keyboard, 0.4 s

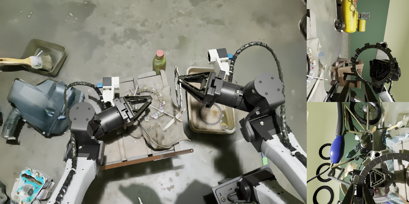R 78 561 219, -95 2 31, 1 100 -4, 15. L -11 645 192, 87 11 49, 9 -99 7, 23. Camera 1094, 1 96 28, 100 -1 0

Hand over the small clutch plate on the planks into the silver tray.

R> d33 f44 w12 k7 e9 l9 x15 L> a9 s1 k5 q8 j8
